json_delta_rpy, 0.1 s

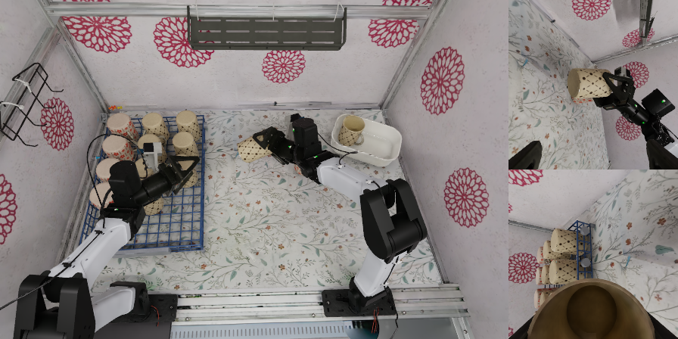R 451 -53 168, 61 64 -46, 0 -58 -81, 77. L 333 157 219, 63 -75 -21, -12 -36 92, 91. Camera -104 0 913, 52 -2 -85, -3 -100 1

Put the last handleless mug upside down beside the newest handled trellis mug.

{"right": {"position": {"x": -2.2, "y": 3.4, "z": 1.9}, "rotation": {"roll": 2.0, "pitch": 0.2, "yaw": -0.2}, "grip": 0.39}, "left": {"position": {"x": 0.8, "y": -2.5, "z": 2.7}, "rotation": {"roll": -1.3, "pitch": -0.4, "yaw": -0.1}, "grip": 1.00}}
